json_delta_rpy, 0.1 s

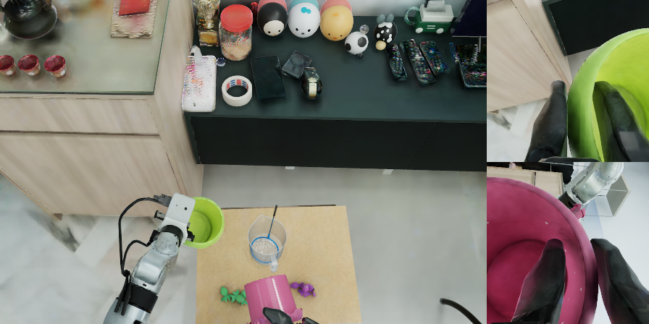R 189 -8 384, 50 86 10, -13 -5 99, 19. L 442 177 346, 79 -10 -61, -32 -91 -26, 18. Camera 59 32 1295, 46 -1 -89, -5 -100 -2

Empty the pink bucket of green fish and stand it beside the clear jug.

{"right": {"position": {"x": 1.0, "y": -2.6, "z": 1.4}, "rotation": {"roll": 0.1, "pitch": 1.3, "yaw": -0.5}, "grip": 0.00}, "left": {"position": {"x": -0.4, "y": 0.1, "z": 0.1}, "rotation": {"roll": -0.2, "pitch": 0.0, "yaw": 0.0}, "grip": 0.00}}
